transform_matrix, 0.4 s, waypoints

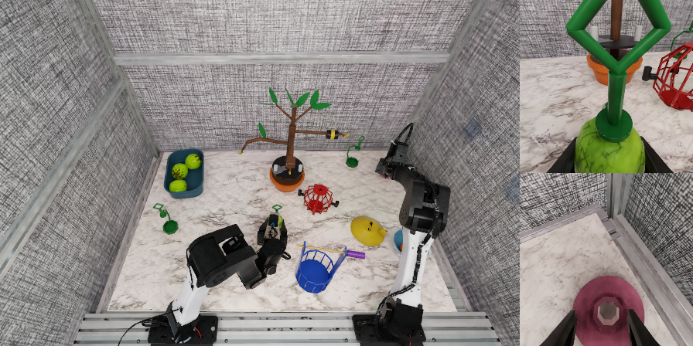R 602 -492 41, 63 -34 -70, -48 -88 0, 49. L 328 20 68, 97 -18 -18, -18 -98 1, 51. Camera -123 70 887, 64 0 -77, 0 -100 -1
right matrix: 0.616 -0.476 0.627 0.602 -0.332 -0.880 -0.340 -0.492 0.714 0.001 -0.700 0.041; gripper: 0.049
left matrix: 0.176 -0.182 0.967 0.328 -0.018 -0.983 -0.182 0.020 0.984 0.014 -0.177 0.068; gripper: 0.051

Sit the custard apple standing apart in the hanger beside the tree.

right matrix: 0.609 -0.516 0.602 0.603 -0.349 -0.856 -0.381 -0.499 0.712 0.022 -0.702 0.034; gripper: 0.050
left matrix: 0.192 -0.201 0.961 0.331 -0.040 -0.980 -0.197 0.014 0.981 -0.001 -0.196 0.059; gripper: 0.045
